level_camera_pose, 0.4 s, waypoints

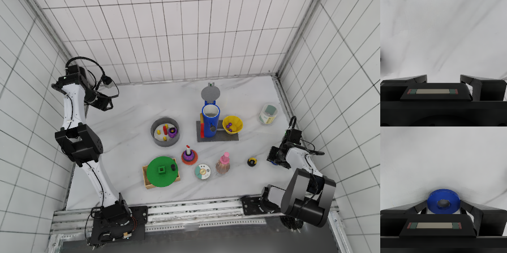R 395 917 348, 13 96 24, -90 1 44, 53. L -415 767 571, 15 94 31, -90 0 44, 56. Camera 933, -2 86 50, 100 2 0
R599729337513596524410501544053 L396692393515594531410500544056

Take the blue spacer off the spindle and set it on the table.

R599729337513596524410502544070
